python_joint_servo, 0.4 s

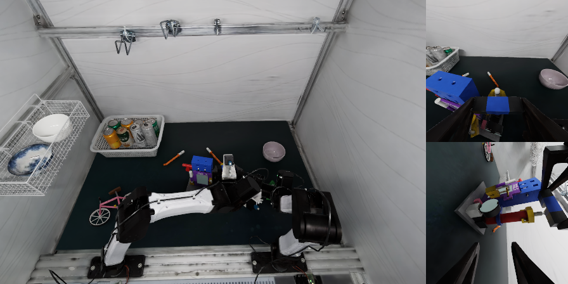R joints -10 88 19 34 -68 -106, 286 -193 92, 45 87 -22, 35 5 93, 51. L joints -73 121 98 -26 -68 -45, 303 -116 197, 95 5 -29, 5 -100 -2, 71. Camera -138 -58 879, 65 -1 -76, -2 -100 -1
right.servo_j([-0.167, 1.533, 0.326, 0.601, -1.191, -1.848])
right.gripper.move(0.051)
left.servo_j([-1.272, 2.114, 1.713, -0.446, -1.185, -0.788])
left.gripper.move(0.071)

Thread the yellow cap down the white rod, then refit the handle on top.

right.servo_j([-0.167, 1.533, 0.326, 0.600, -1.191, -1.848])
right.gripper.move(0.052)
left.servo_j([-1.259, 2.111, 1.708, -0.408, -1.178, -0.751])
left.gripper.move(0.061)
